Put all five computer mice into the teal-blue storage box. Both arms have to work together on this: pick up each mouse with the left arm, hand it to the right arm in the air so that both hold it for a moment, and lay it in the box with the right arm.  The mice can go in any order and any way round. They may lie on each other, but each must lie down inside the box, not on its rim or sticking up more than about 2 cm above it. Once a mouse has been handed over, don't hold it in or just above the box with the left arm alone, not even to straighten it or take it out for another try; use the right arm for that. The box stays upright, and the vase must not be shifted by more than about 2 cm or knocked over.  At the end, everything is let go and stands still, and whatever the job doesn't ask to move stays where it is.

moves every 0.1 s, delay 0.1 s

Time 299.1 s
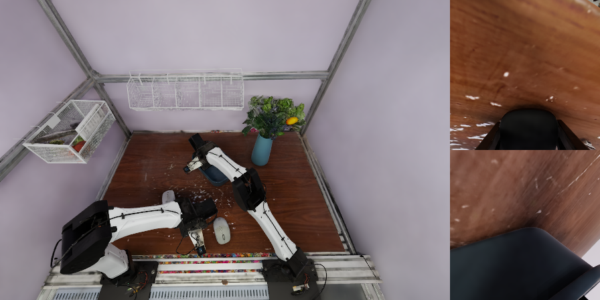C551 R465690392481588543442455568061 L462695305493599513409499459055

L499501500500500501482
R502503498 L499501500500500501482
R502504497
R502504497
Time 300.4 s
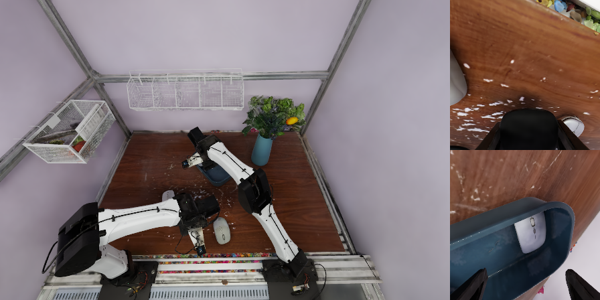C551 R472675385489590542457457579083 L464686304491599512408496462054

R521471461495521496500 L508474500502503499490
R525472459495523496500 L510476500502504499490
R522474466497519496500 L510479501502504498490
R521474464497520497500 L512482501502504499490
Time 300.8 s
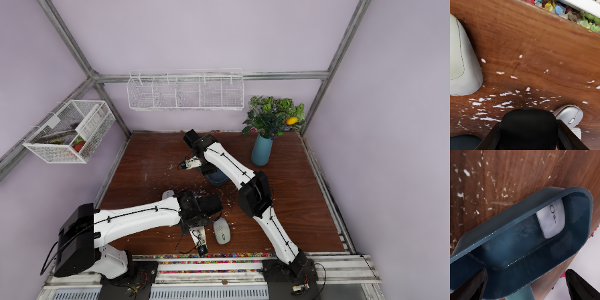C551 R476670373501593536474466590083 L467680304492599514407497465054

R522477461497522498500 L512485501502505500490
R523480456495526498500 L515485502502506500490
R523481455495527498500 L516484503502506499490
R520480458497528500500 L515485504502506499490
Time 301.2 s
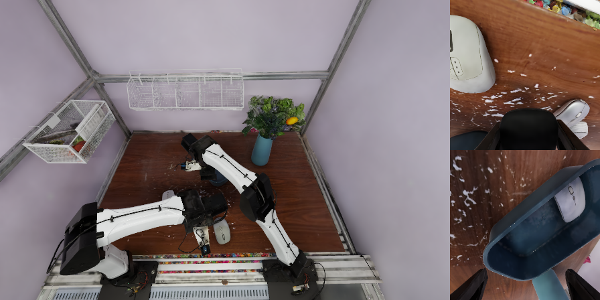C551 R480668364508595530491470595083 L470678304492598515405497468054

R520481459498528502500 L515486503502506499490
R518481461499528504500 L514487503502506499490
R514480464500528506500 L514488502503506499490
R509481466499528507500 L513488503503506499490
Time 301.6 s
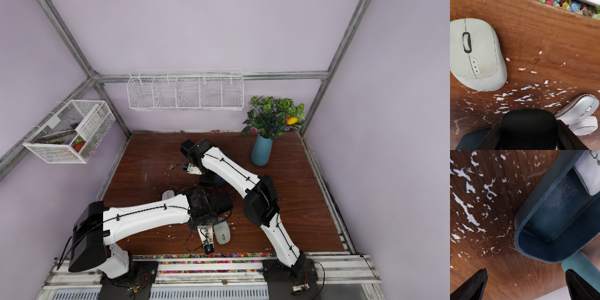C551 R484667353515596523517475595083 L475676306492598517404497473054

R507484467498528508500 L513489503503507499490
R506486467496528508500 L512489503502507499490
R506487467495527508500 L512489503502507499490
R504485469496527509500 L511489503503507499490
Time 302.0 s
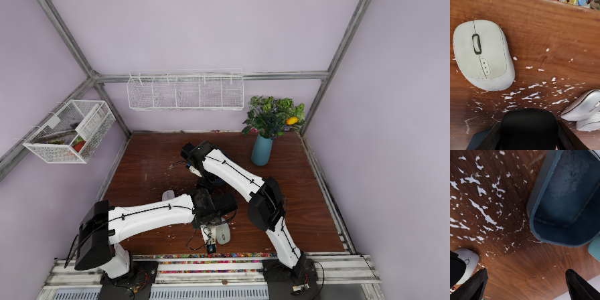C551 R486665345514597518544478587083 L478675307493598519402497479054

R503485470496527509500 L511489502503507498490
R502485471495527509500 L511489502503506498490
R501486473494526509500 L512489503503506498490
R501487474493526508500 L512489503503506498490
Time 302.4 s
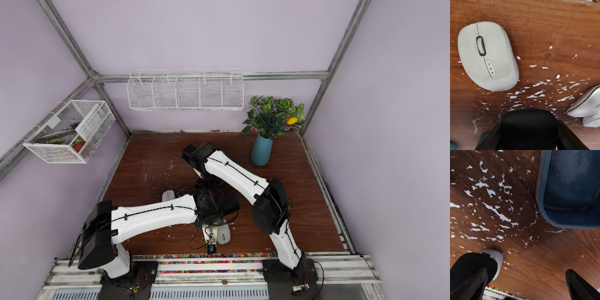C551 R486665338508599509570488570083 L480675307493598521401496485054

R501488475493526507500 L511490503503507498490
R501487476493527506500 L509490502502505497490
R502487477493527506500 L508490502502504497490
R502487478493527505500 L508490502502502497490
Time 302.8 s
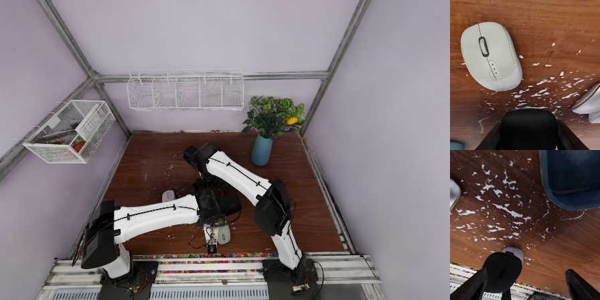C551 R485665333503600502585496553083 L482675307493597522401495490054

R502487479493527504500 L508490502502501496490
R502487481493527503500 L508490502502501496490
R502487482493527503500 L507490502502501496490
R503487482494522501500 L506491502502501497490
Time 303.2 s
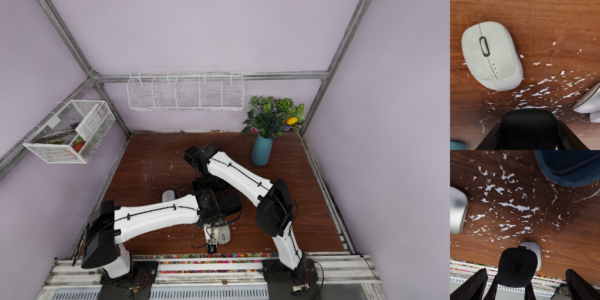C551 R483665329498600494597504525083 L482674308493597522401495491054

R503487482496516500500 L504493501501500497490
R504487485498510500500 L502494501
R505487485499505500500 L501496500
R504487484 L500496500
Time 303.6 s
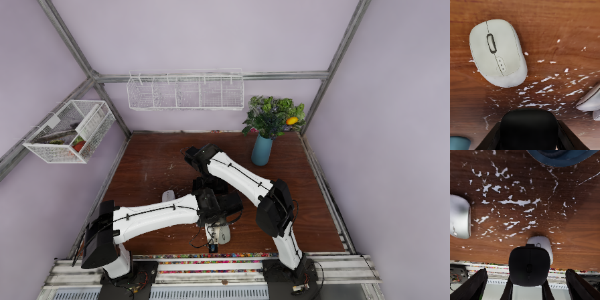C551 R483665326496599491600505508083 L483673308495597523400497492054

R503487487 L500496500
R503487489 L500497500
R504488492 L500497500
R505488493 L500497500
